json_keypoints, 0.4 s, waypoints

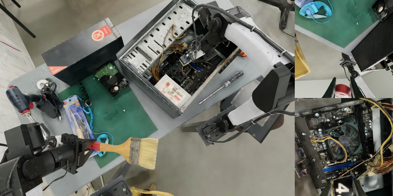R 326 -330 123, 6 21 -97, 100 6 7, 30. L 215 186 243, -4 -51 -86, 74 -59 32, 20. Camera 157 11 796, 17 -10 -98, -52 -86 0
{"right": {"points": [318.8, -355.9, 239.7, 300.9, -331.6, 120.8, 350.9, -328.7, 124.5]}, "left": {"points": [219.4, 247.0, 346.6, 230.1, 173.9, 249.9, 200.4, 197.8, 237.0]}}

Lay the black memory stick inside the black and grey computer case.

{"right": {"points": [312.3, -371.5, 201.8, 311.6, -345.2, 84.3, 331.4, -343.4, 86.3]}, "left": {"points": [220.2, 246.3, 346.6, 222.2, 179.5, 246.4, 207.6, 191.6, 240.1]}}
